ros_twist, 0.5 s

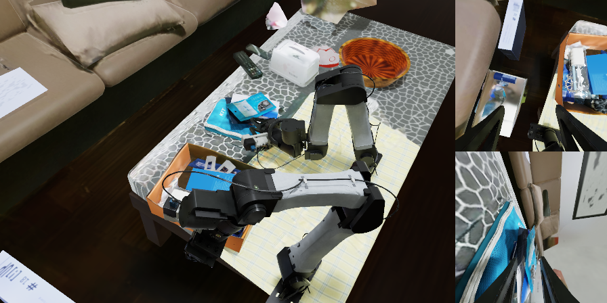R 370 -144 85, 97 -19 -14, 10 -22 97, 35. L 197 373 255, 45 13 -88, 27 -96 0, 78. Camera -95 683 1060, 37 -53 -76, -82 -57 0

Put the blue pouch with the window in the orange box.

right_twist: {linear: {x: 0.000, y: 0.000, z: 0.001}, angular: {x: 0.00, y: 0.00, z: 0.00}}
right_gripper: {position: 0.034}
left_twist: {linear: {x: -0.001, y: -0.001, z: 0.001}, angular: {x: 0.00, y: 0.00, z: 0.00}}
left_gripper: {position: 0.080}
